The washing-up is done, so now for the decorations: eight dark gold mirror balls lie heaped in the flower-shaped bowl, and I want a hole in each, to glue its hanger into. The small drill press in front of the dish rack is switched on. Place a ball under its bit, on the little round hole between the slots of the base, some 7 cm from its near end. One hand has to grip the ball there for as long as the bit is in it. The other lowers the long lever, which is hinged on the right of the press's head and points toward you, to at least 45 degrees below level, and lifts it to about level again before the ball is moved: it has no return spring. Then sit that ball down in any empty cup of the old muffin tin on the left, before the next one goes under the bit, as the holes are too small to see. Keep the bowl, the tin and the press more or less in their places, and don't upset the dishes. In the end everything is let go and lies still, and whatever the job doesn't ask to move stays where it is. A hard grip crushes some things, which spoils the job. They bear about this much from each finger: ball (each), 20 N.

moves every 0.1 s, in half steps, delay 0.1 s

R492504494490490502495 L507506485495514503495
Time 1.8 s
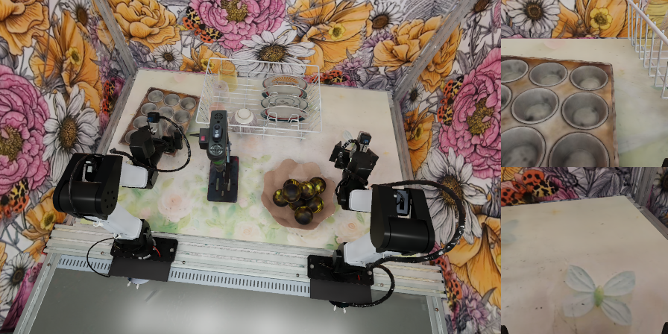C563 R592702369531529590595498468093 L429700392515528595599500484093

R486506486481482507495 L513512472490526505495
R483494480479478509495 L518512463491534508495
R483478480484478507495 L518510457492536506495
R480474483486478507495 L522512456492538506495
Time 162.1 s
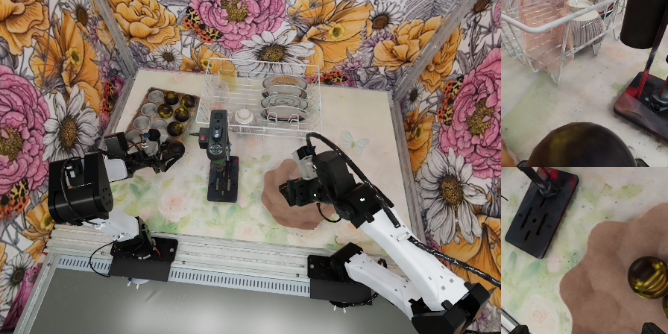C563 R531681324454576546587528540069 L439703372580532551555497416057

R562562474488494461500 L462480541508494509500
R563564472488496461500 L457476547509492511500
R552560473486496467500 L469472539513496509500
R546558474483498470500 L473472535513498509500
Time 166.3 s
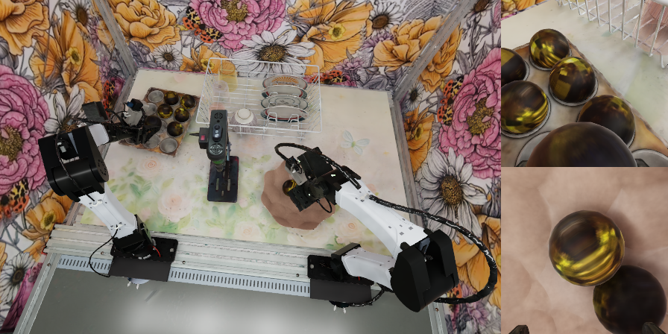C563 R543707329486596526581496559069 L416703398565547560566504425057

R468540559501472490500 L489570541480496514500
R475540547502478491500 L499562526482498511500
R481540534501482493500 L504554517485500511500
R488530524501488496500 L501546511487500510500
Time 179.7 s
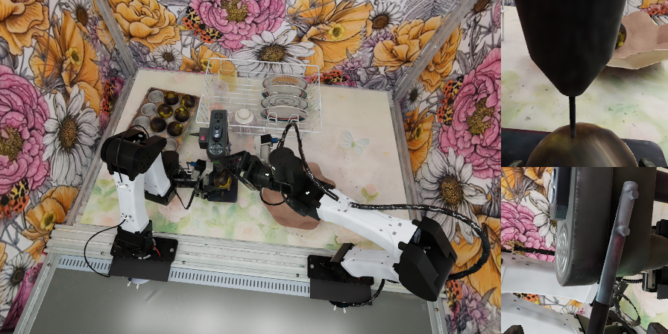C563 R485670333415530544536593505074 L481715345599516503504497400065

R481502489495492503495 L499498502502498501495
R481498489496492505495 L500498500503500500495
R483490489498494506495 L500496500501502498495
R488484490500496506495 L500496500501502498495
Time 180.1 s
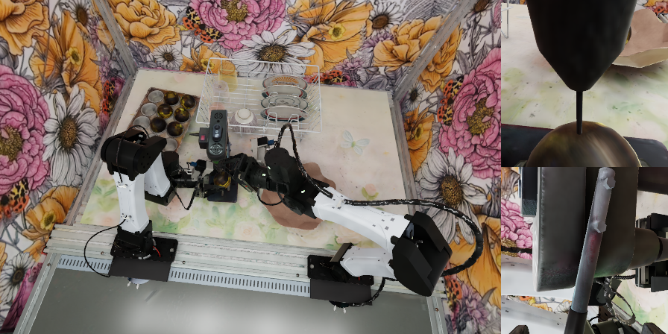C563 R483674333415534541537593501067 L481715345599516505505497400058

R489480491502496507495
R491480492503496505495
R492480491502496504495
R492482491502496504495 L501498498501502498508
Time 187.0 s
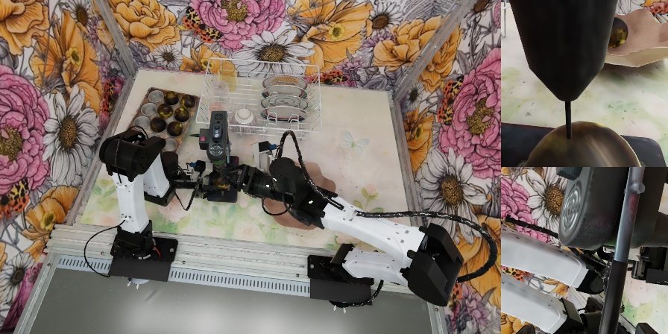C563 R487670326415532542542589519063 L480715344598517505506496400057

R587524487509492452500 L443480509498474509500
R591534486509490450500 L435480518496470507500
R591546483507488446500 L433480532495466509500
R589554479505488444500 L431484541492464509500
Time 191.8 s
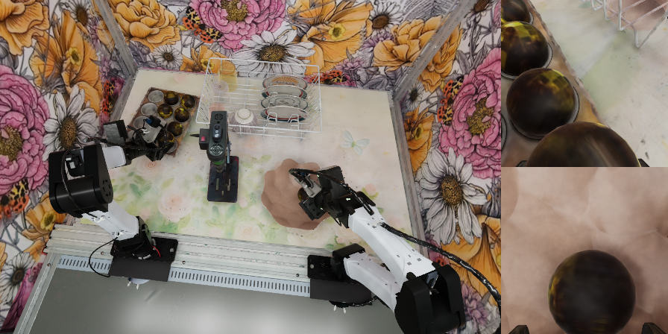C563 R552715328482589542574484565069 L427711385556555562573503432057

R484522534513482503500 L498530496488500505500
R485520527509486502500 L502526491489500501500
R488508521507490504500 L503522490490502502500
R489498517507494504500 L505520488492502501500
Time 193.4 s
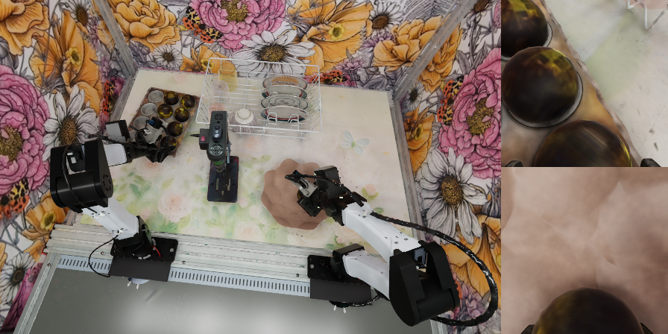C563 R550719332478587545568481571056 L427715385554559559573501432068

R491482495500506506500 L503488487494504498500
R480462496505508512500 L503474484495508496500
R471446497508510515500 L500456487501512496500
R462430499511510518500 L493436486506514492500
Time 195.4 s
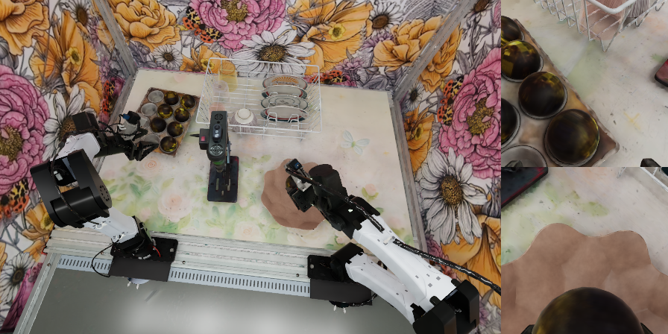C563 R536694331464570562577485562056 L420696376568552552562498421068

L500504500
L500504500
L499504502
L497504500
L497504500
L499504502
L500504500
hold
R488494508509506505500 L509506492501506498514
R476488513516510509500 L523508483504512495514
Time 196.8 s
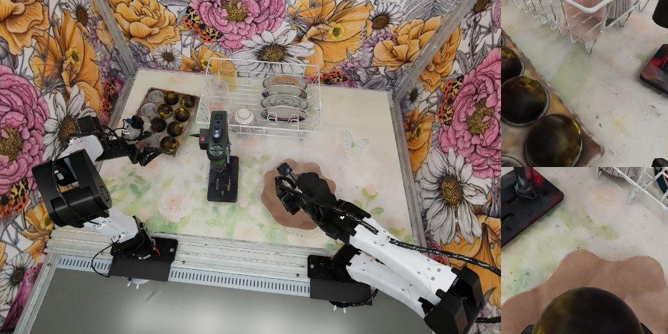C563 R526692330460561568577482561056 L425698372573549547556497417081

R435494505536524523500 L571514435512532486500
R436490504536526525500 L570510436513532488500
R441490502535528527500 L571510435514532486500
R443492499534528529500 L571512435513532485500
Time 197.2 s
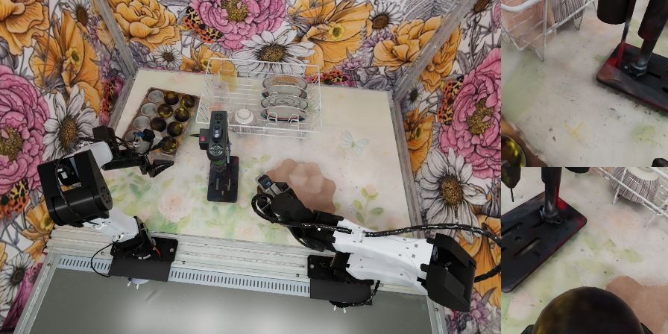C563 R510695326459548577579478556056 L437702362583543535540498408081

R446496496531530529500 L570512433513532485500
R447500494531528529500 L567512436513532485500
R446504499528528529500 L566516435512530486500
R441500502527526533500 L564518437510530485500
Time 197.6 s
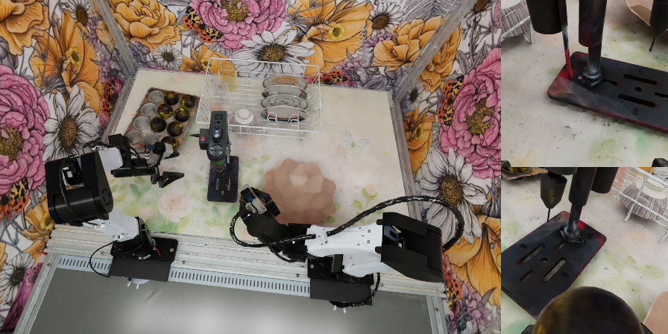C563 R500700323461538584583475550056 L447705354589537524526500404081

R438498518523524538500 L555518442506526487500
R437500528520520541500 L546516449503522487500
R448508543514514539500 L527508465501514490500
R456516552511510536500 L515504476501508493500
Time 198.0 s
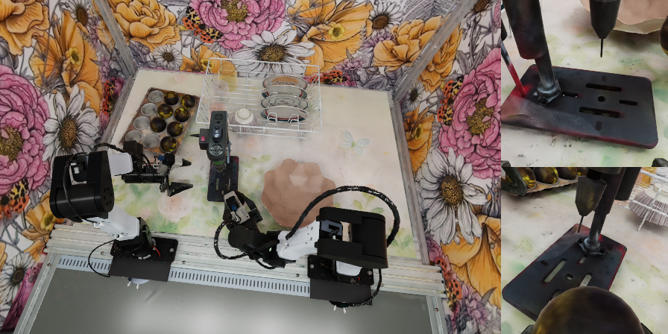C563 R488706323463527589588479543056 L455707346594533513513502401081

R465518562507504529500 L507500485500502494500
R471518568501500524500 L506500487500502494500
R480508548500496518500 L507500485497502495500
R481506541497492516500 L506500484497502495500
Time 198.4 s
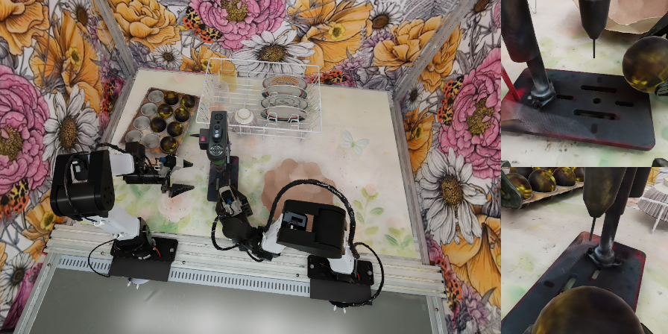C563 R483712332464522591591488539056 L456708346594532512512503401081

R482510537495490512500 L504500485497502495500
R486514538495492509500 L502500491
R491514535495494506500 L501500496
R494512526496494505500 L501502496
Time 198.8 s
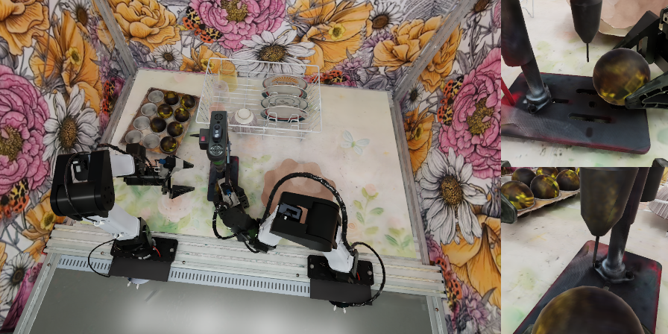C563 R480714338460522589591494542056 L456707344595530511511503401081

R496510523496494505500
R499512523496496505500
R503510518
R504510517
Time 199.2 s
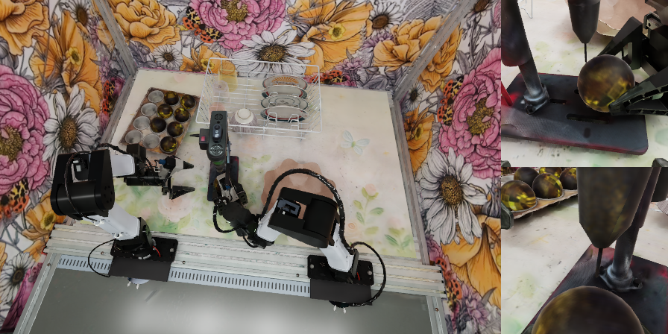C563 R478715341458523588590496544056 L456708344595529511511502401081

R503508518497500503500
R503508521
R506506518
R508510512
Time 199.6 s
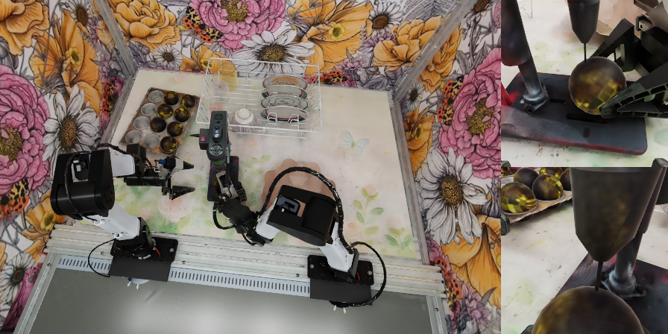C563 R477715343457523588590498544056 L456708344595529511511502401081

R509512508
R510512506
R510510506
R510510506
R510510506
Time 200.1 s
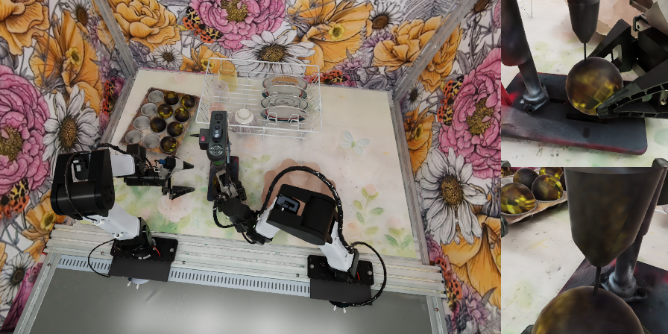C563 R477715344457523587590498544056 L456708344595529511511502401081

R507508504
R506504500
hold
hold
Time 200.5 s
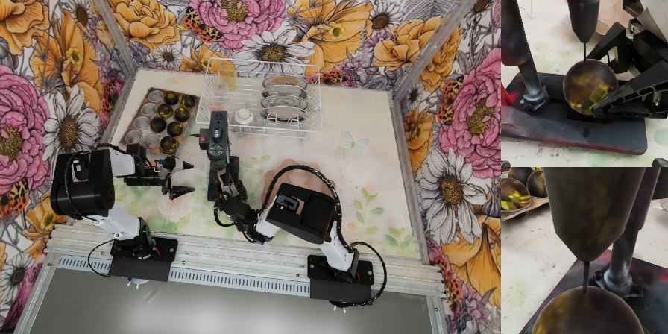C563 R478716345458524587590498544056 L456708344595529511511502401081

hold
hold
hold
hold
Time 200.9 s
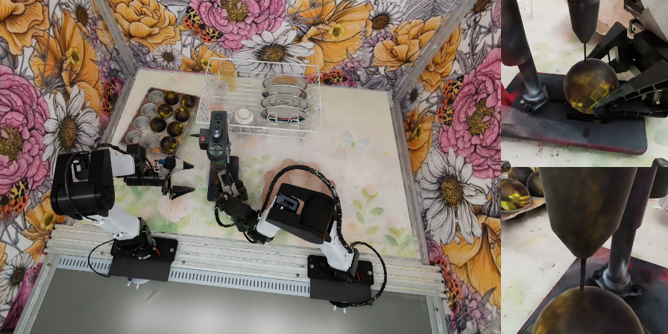C563 R478716344458523587590498544056 L456708344595529511511502401081

hold
R498498499499500502528
R498498499499500502528
R498498499498498499516
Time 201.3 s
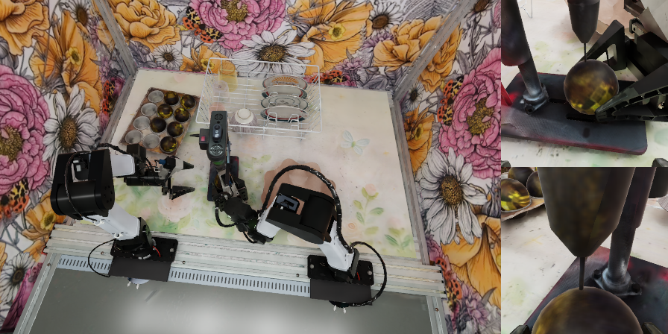C563 R479716344458523587590499544075 L456708344595529511511502401081

hold
hold
hold
R509494489495504509500 L506502508503498497500
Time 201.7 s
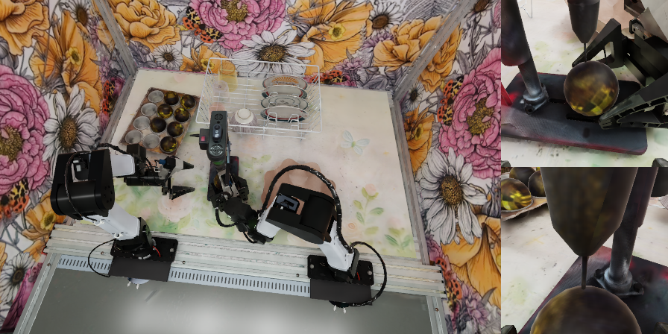C563 R478716344457524587590499545083 L456708344595529511511502401081

R517488477492506519500 L513502516507498495500
R522480456483508533500 L525506516508500491500
R523470439478508542500 L532502522510502488500
R513458429474502546495 L537500521510504488500
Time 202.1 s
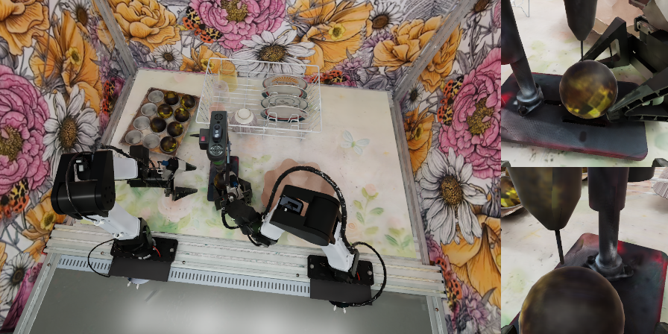C563 R482716340456526586590508543083 L459710343595528510510501401081

R509456431471500546495 L536498523510504488500
R502454442467494542500 L537492524512502486500
R494456445465488538500 L537490524509502487500
R490452447463482534500 L540486527510502488500
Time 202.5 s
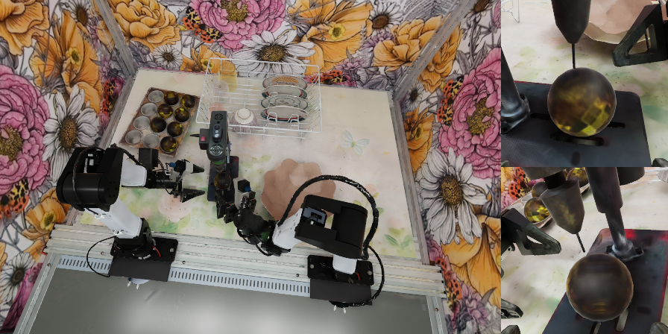C563 R483708330449526582584535541079 L465713343597524507507498400081

R489454446463476531500 L541480532512502489500
R487450447460472529500 L545480530513500490500
R486446449458470525500 L548484527514498493500
R487470463467478514500 L534484529514494496500
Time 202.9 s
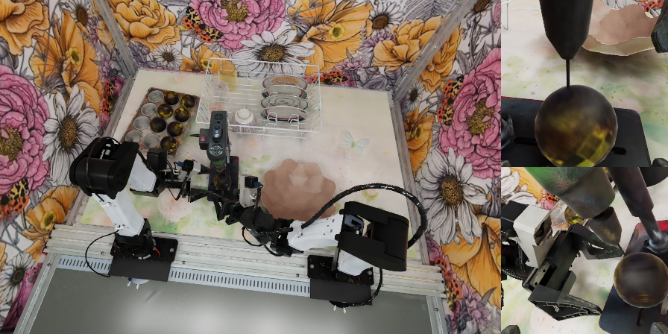C563 R481694322433526569568561542079 L473714342598518501502494400081

R487478476472482511500 L522484532515490497500
R482480487477484509500 L516484534517490499500
R481460492478484513500 L517490530514490499500
R477438493480484520500 L519494524514492499500
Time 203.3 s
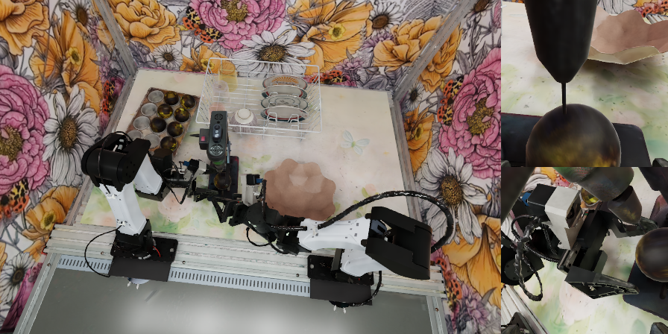C563 R481693319428532561563568539079 L476713343599517501502494400081

R477432496479484522500 L518494526514490499500
R480440502480484520500 L515494526514490499500
R484446507479484519500 L514490527516490500500
R484446507480482520500 L513492524514490499500
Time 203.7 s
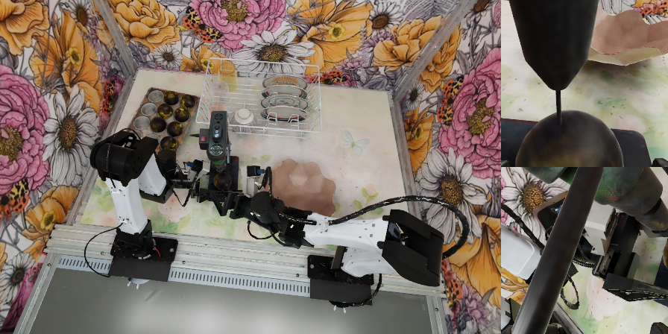C563 R480685320421531554553577534079 L479714342599517500501493400081

R489446517479484522500 L512494523514490499495
R493446523482486521500 L509498523513490498495
R496448526485488521500 L509496523514490499495
R495450522489488519500 L507492522514492499495
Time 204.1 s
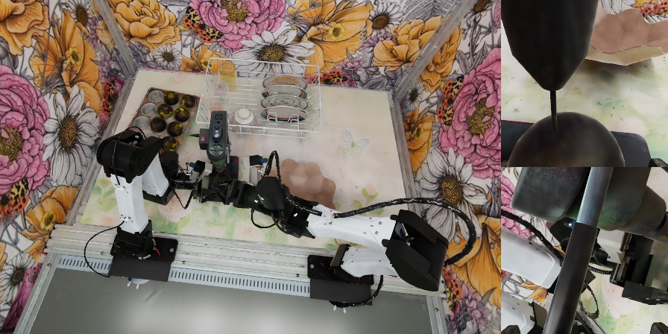C563 R481682324417530547546585527079 L480715342599517500501492400077

R491456511491490516500 L507492522513492500495
R491460511496492515495 L505492522511492499495
R491468511498494512495 L503492524511490499495
R496470517499496510495 L503492524511490499500
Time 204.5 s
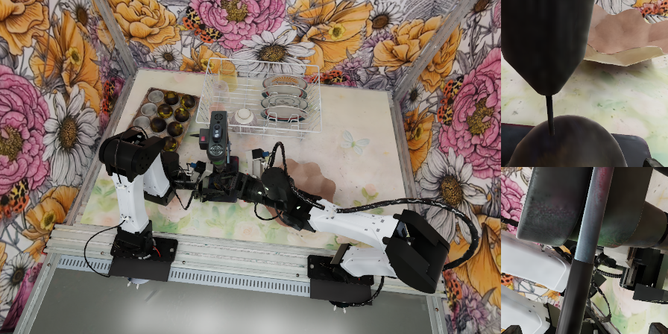C563 R481680327414528543540589522076 L481715342599516500501493400070

R494472519499496510495 L502492523513492500500
R495474522499498510495 L502492520511492499500
R492474522499498510495 L501492517510494501500
R489474517502498510495 L501492511508496499495
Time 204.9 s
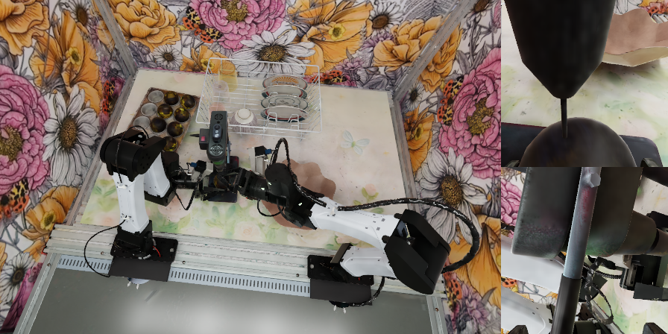C563 R483680329414528542539590519069 L481715344599517503504495400068

R487470512505496510495 L500496506506498500495
R487468510506496508495 L500494503504500498495
R485468511509498508495 L500496500501502498495
R485468511508498506495 L500498500500502500495
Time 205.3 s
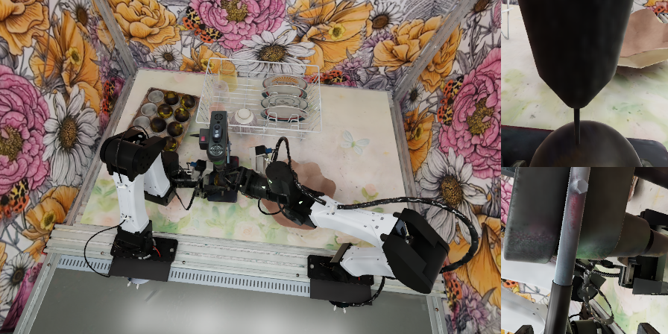C563 R483680329413529541538591517061 L481715345599516505506498400061

R485468511509500508495 L501500498500502500495
R489472509508500506495 L500500497498502499495
R493484505505500504495
R497494503504500501495
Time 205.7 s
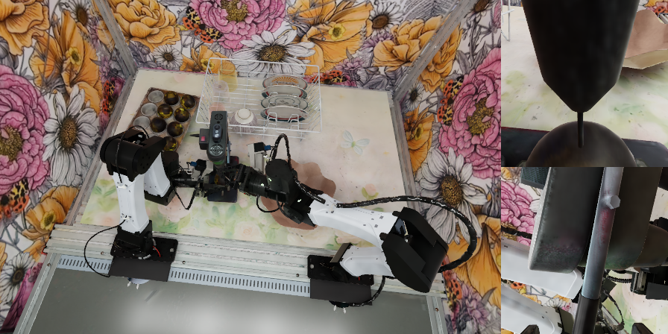C563 R482677330412525541535591520055 L481714345599516505506498400057

R499498502503500500495
R500500500501500498495 L500500497
R500502500501500498495
R500502500500500500495
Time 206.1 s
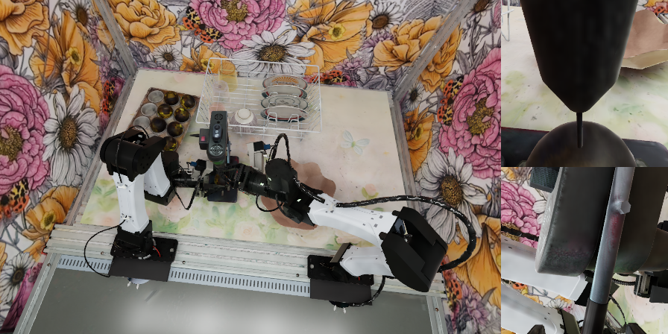C563 R481676331412524542535591521049 L481714345599516505505498400057

hold
hold
hold
hold
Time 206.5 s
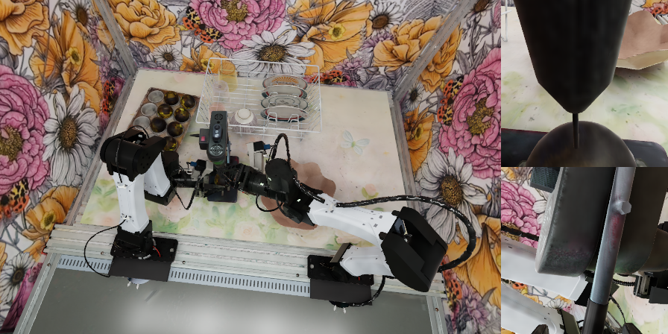C563 R481676331412524542535591521045 L481714345599516504504498400057

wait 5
R498508499508494499495
R495514496517490501495
R497538497527484499495
R501560496531480495495
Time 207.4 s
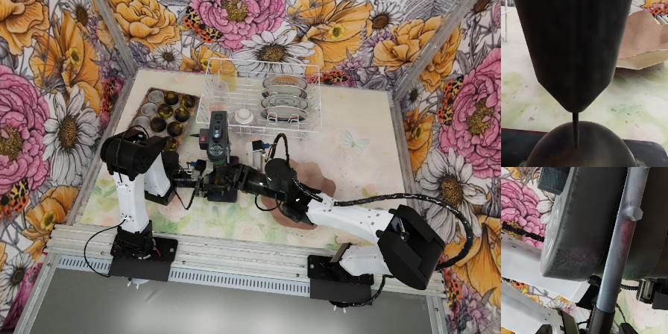C563 R480676331411521541533591526040 L481714345599516504504498400057

R505578497533478492495
R507580498535478490495
R510584501536478486495
R510584501537476481495
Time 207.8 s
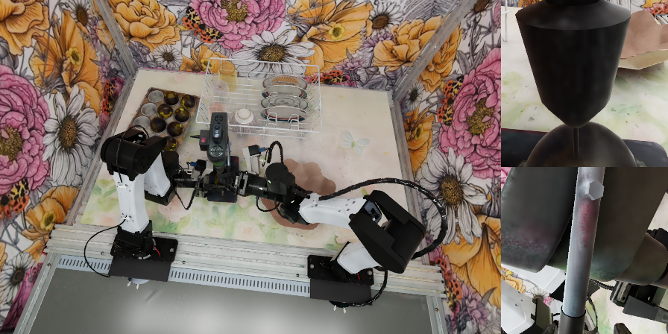C563 R480687333408518535532585542034 L481714345599516504504498400057

R512578505538476477495
R512578508538474474495
R514574514536476473495
R513574519533480473495
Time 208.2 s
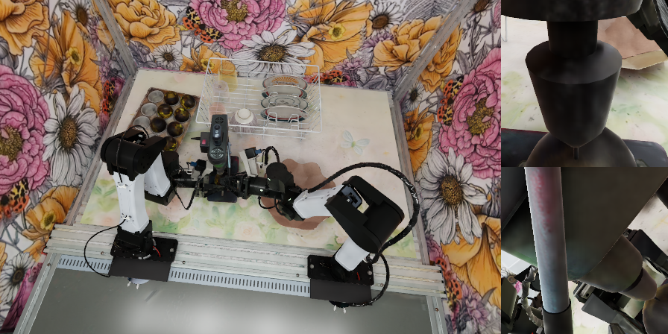C563 R480696336406519528533572561028 L481714345599516504504498400057

R513566519522486474495
R513558516512492476500
R513538506500498482500
R514524499489502485500
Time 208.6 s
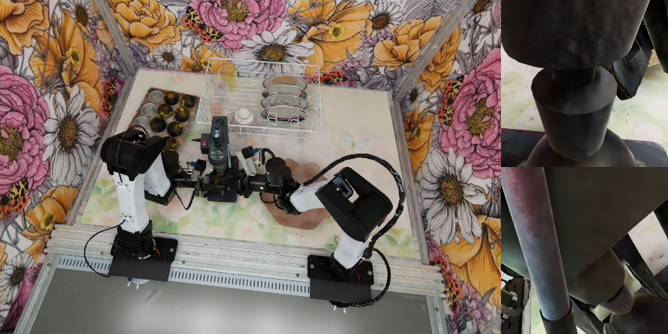C563 R481701339405521524532559574023 L481714345599516504504498400057

R513498490481506489500
R513472485477510493500
R511448478473514501500
R506438474471516507500
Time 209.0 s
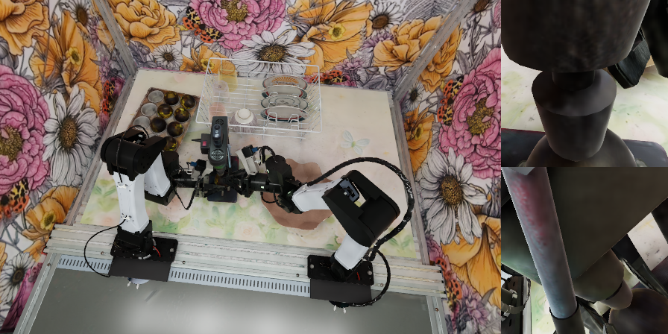C563 R482698339406525525535561571022 L481714345599516504504498400057

R504450467460518510500
R501454459454520514500
R502450457452522517500
R502448457450524515500
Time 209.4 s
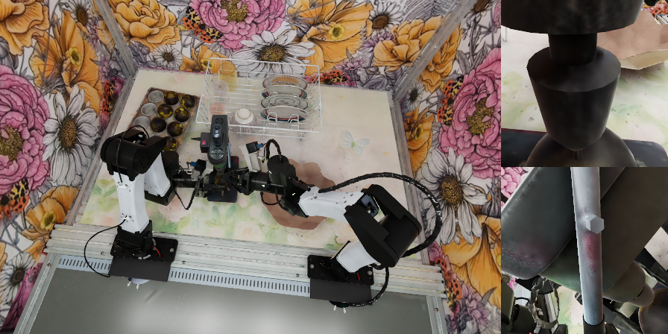C563 R482689336408524532539572557022 L481714345599516504504498400057

R504448461450526515500
R504448467450526513500
R502442473453526512500
R498430480456524512500
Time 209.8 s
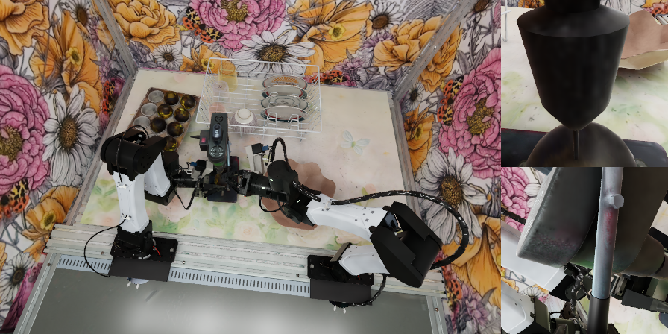C563 R483681331411525539539585535022 L481714345599516504504498400057

R495424485468518512500
R493424486480512514500
R493440489490506512500
R495454490497502510500
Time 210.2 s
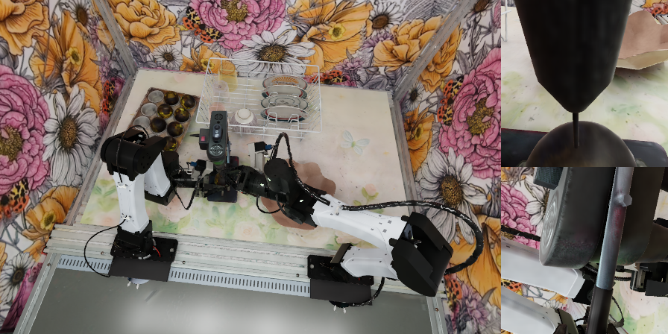C563 R482674329415529544539590517022 L481714345599516504504498400057

R507462482496500507500
R518464473493500505500
R538460464493498505540 L490500497500496503500
R555462457493498505540 L480498493499494504500
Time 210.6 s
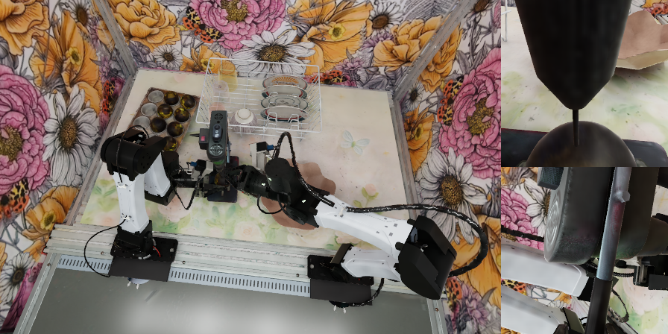C563 R484672328415530544539591513032 L481714345599516504504498400057

R566472454496496502529 L465494489498490506500
R574498453494496495509 L455488491496486507500
R576514460495498490500 L444484497498482506500
R575516464498498490500 L438482499498478506500
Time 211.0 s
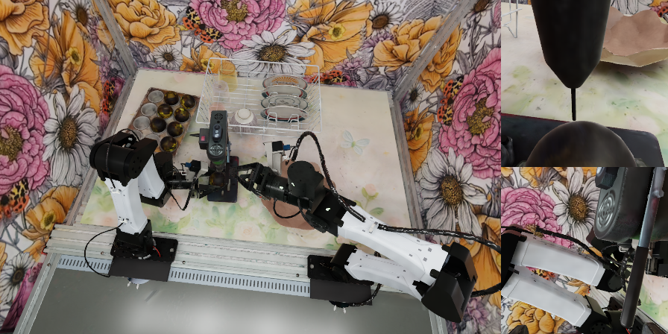C563 R493661322413522544532593517069 L476712345598517510511498401057

R552522473498498490500 L431482507495476506500
R528530482495496490500 L430478509495476506500
R509542487492496488500 L429478516495474503500
R505546491492498488500 L429484516492474504500
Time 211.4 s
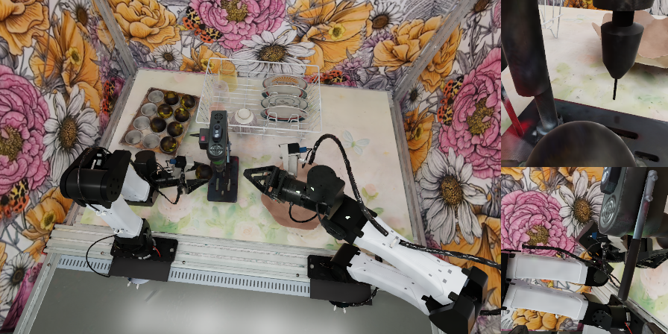C563 R500658319413519545531593519069 L464706350594519527527503404057

R506540492492498491500 L432492515487476502500
R505538494492498491500 L433488520489476504500
R505528494494498492500 L434484528490478505500
R504514495 L433484530492478506500
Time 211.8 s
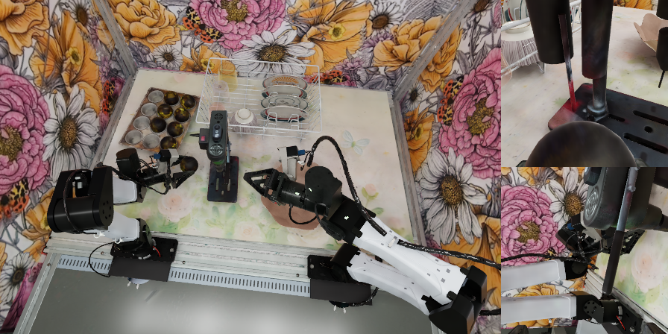C563 R500662319413524543534593517069 L452703356588521543544504410057

R503504500 L432490531489478509500
L431496528487478510500
L430498530487478512500
L426498532487476515500
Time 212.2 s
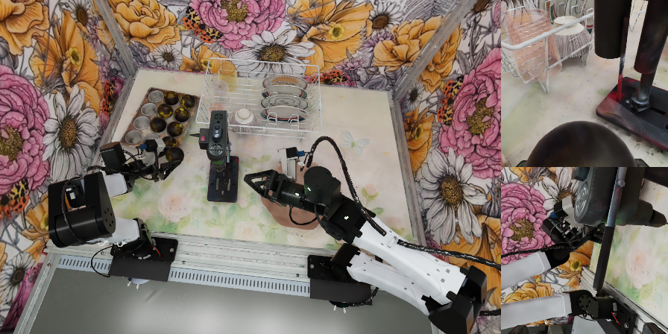C563 R501663318414526543536592516069 L440699363580525554555505417057

L450502518490484512500
L455506516487486512500
L457510516487488512500
L451506521487486512500
